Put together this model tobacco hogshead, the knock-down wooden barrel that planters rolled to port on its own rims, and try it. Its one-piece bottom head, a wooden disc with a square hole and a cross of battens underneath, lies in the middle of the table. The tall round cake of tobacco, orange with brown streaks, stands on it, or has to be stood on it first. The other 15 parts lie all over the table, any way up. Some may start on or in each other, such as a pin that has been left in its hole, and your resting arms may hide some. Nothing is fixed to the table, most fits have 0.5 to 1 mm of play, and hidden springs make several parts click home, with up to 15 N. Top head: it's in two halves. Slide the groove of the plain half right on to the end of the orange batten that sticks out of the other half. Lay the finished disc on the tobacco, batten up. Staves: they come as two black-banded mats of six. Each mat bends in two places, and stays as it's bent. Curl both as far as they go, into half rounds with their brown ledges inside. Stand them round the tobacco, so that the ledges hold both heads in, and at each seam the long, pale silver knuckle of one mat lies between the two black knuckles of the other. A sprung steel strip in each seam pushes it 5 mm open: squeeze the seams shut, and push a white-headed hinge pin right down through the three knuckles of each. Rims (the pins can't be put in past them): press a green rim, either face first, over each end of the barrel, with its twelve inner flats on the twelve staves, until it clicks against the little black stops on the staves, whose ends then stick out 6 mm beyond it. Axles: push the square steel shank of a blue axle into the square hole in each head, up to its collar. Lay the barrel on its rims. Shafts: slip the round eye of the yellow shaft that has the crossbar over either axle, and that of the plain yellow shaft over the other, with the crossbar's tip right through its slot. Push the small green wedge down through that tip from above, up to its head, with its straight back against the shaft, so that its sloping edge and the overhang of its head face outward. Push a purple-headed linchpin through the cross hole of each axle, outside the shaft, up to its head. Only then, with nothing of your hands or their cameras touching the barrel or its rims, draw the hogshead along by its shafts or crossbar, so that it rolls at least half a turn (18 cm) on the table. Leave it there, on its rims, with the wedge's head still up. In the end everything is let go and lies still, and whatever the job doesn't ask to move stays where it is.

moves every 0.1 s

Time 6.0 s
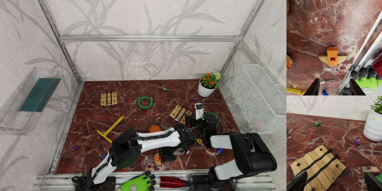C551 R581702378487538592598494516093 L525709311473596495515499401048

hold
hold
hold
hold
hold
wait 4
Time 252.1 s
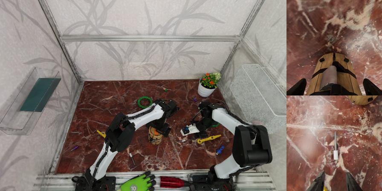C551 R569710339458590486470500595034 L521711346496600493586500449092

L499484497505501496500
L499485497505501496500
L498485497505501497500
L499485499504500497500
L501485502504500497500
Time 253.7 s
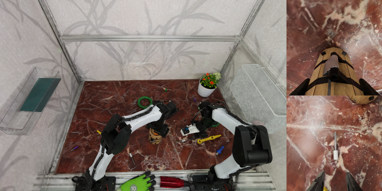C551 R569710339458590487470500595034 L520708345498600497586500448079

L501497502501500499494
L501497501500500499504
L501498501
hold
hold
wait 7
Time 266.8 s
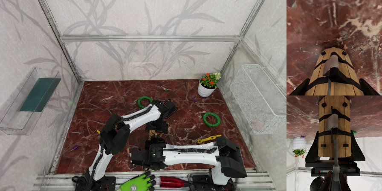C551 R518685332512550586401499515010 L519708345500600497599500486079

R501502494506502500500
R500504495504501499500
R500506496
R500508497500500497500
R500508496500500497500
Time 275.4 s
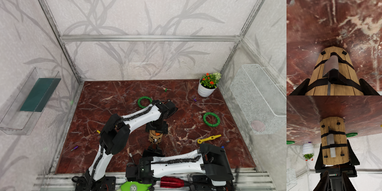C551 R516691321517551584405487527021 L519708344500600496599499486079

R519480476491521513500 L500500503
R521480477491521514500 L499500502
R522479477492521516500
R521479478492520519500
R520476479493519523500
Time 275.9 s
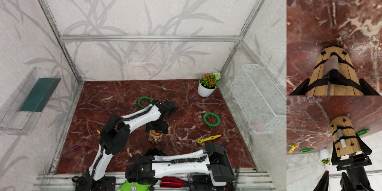C551 R521685315525562574418473550021 L519708345500600497599500486079

R518475479493518525500
R516476480493517526500
R516479482493517525500
R517480483492517524500
R520482485492518523500
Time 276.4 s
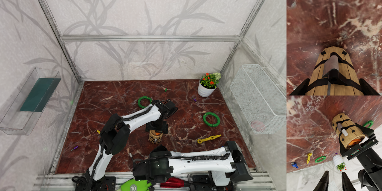C551 R526677310517574565441455567021 L519708345500600497599500486079

R522484486492518522500
R526487489492519520500
R529491491492520518500
R533494495492521517500
R534496498492523516500
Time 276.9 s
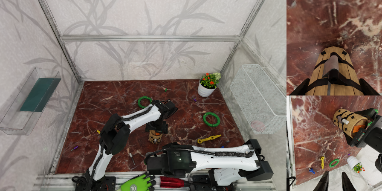C551 R535672308510582556469449580021 L519708345500600497599500486079

R535498500492524515500
R535500502492525514500
R535502503492525512500
R534502503493525512500
R533502503493524512500
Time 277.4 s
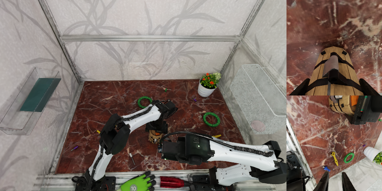C551 R548671312512587547502452588021 L519708345500600497599500486079

R533502502494524512500
R531503503494523511500
R528503503494522510500
R525504505495521512500
R523504506496521515500
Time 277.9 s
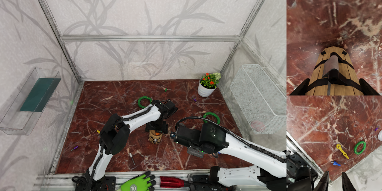C551 R562672316515591539534459585021 L519708345500600497599500486079

R521505509498520518500
R516504512499519520500
R510506516500517520500
R506506520501515521500
R502507523502514521500
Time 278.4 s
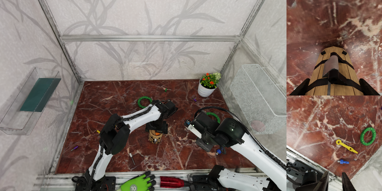C551 R574674322509594534566469569021 L519708345500600497599500486079

R499506526504513522500
R496505529505512522500
R496505531506513522500
R495503532507512522500
R493501530507510520500
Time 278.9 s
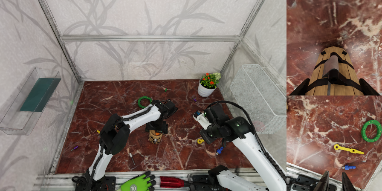C551 R580678331500594535585482549021 L519708345500600497599500486079

R491499527508507518500
R489497521507503514500
R489497519506502512500
R490497518506502511500
R492498518506503511500
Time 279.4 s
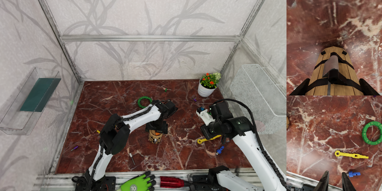C551 R581679336493592538591490541021 L519708345500600497599500486079

R493498517506504510500
R493497517506504510500
R493496517506504510500
R493496516505504510500
R492495513505502508500
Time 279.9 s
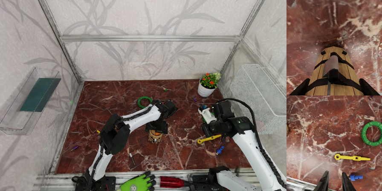C551 R582680338490591540593494536021 L519708345500600497599500486079

R491495511505501507500
R491495509505500506500
R491495509504500506500
R491494508504500506500
R492494509505500506500
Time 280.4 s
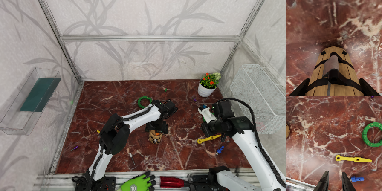C551 R581680339488590541593496536021 L519708345500600497599500486079

R493495508504500505500
R495496506503500503500
R497498503
R499499501
hold
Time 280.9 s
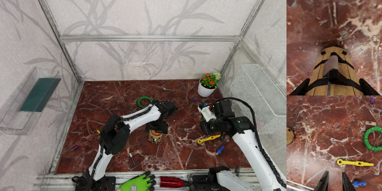C551 R580679341485589544594498535021 L519708345500600497599500486079

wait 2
L501497500
L500493500
L500493500
L501494501
L502493502
L503493502
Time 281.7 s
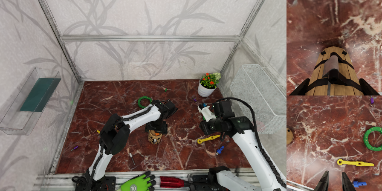C551 R580679341485589544594498535021 L518708344499600496599501486079

L503493502
L503494502
L503494502
L502496502
L501498501
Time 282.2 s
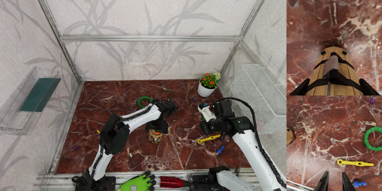C551 R580679341485589544594498535021 L519706345500600497599500486079

hold
hold
hold
L500500500500507500500
L500500500500514500500
L500500500500521500500
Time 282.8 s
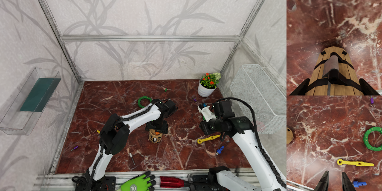C551 R580679341485589544594498535021 L519706345500600497598500479079

L500500500500525500500
L500500500500531500500
L500500500500535500500
L500500500500542500500
L500500500500547500500
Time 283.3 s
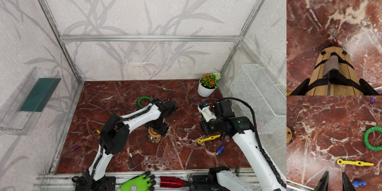C551 R580679341485589544594498535021 L519706345499600497582499443079

L501500500500554500500
L501500500500558500500
L501500500500563500500
L501500501501566500500
L502501501501569500500
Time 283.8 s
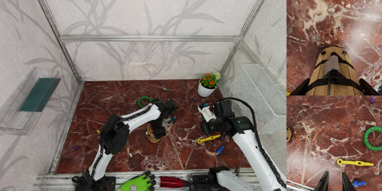C551 R580679341485589544594498535021 L520706345497600497525498403079

L502501501501570500500
L502501501501569499500
L502501502500567499500
L502501501500563499500
L502501501500559499500
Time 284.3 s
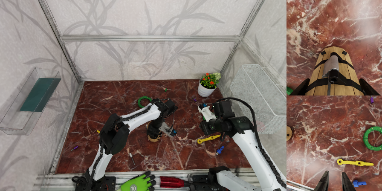C551 R580679341485589544594498535021 L520706345497600499449498414079

L502501501500554500500
L503501501500549500500
L503501501500543500500
L502503500500538500500
L501504499499533500500
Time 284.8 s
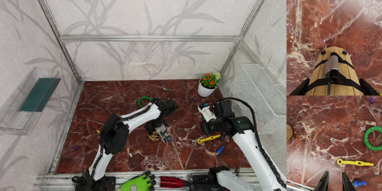C551 R580679341485589544594498535021 L521705345498600501412499453079

L501505499499530500500
L501505499499521500500
L501505499499513500500
L501505499499506500500
L501505499499503500500
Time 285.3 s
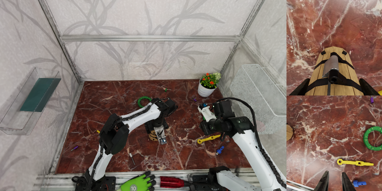C551 R580679341485589544594498535021 L521705344498600501404499473079

L501505499
L501504499
L501504499
L500504499
L500504499
L500504498
L500504498
L500504498
L499504498
L499504498
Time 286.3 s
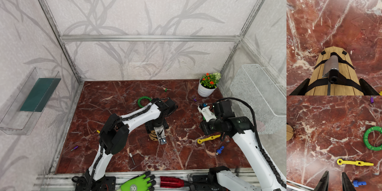C551 R580679341485589544594498535021 L521705344499600501403499474079

L499504499
L500503500
hold
hold
hold
hold
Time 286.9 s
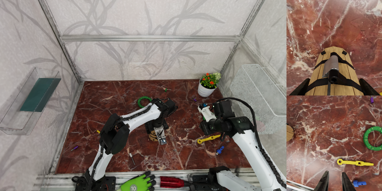C551 R580679341485589544594498535021 L521706344498600501403499474079

hold
hold
L501501499501500501500
L502504498502501501500
L502506498503501502500
L500509500504500503500
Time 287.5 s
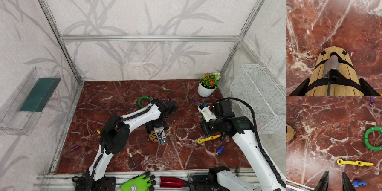C551 R580679341485589544594498535021 L521707344498600501404499473079

L499507500503500503500
L499505500503501503500
L498502501502501502500
L498502500502501502500
L498501500502501502500
L498501500502501502500
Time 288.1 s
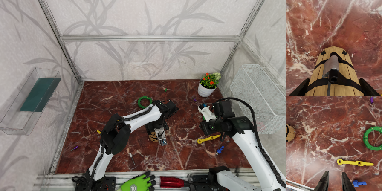C551 R580679341485589544594498535021 L521708344497600502404498473079

L498501500
L498501500
L498501500
L498500501
L498500501
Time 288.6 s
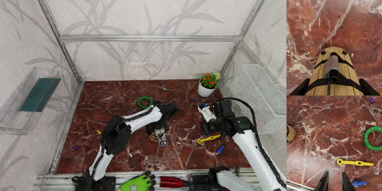C551 R580679341485589544594498535021 L521708344496600504403497474079

hold
hold
L499500499500500500515
L499500499500500500515
L500499500500500500511
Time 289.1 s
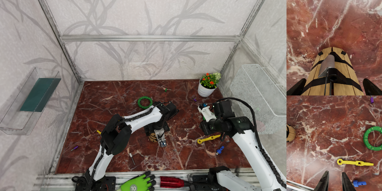C551 R580679341485589544594498535021 L521709343495600503403496474092

L502496501
L502496501
L503496501
L502487501
L502479501
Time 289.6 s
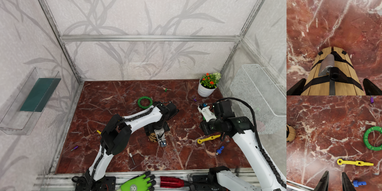C551 R580679341485589544594498535021 L521708344495600504403496474092

L501465500
L499456499
L497465497
L494465495
L493464494497500502500
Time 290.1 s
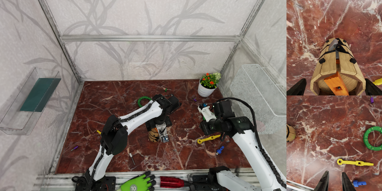C551 R580679341485589544594498535021 L523694345498600506403499474092

L495469495
L492474495498497502500
L487481493497495503500
L485481494498488500500
L484479496499481497500
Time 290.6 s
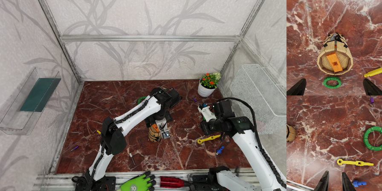C551 R580679341485589544594498535021 L521683345499600507405502469092

L479480496499476497500
L476479494498473498500
L473486492497473498500
L472493491497472497500
L471498492498472496500
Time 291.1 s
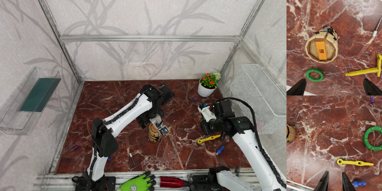C551 R580679341485589544594498535021 L511678343498600506419502441092

L476497495500472494500
L480498498502472492500
L481500498502472492500
L481501499502472492500
L481500500502472492500
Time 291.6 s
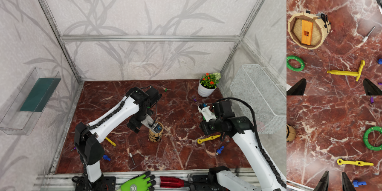C551 R580679341485589544594498535021 L499677342500600508443506418092

L482500500502473491500
L481501500502473491500
R486502496499500500515 L481501500502473491500
R472505493498499500515 L481501500502473491500
R461507490496500500508 L484501500502475492500
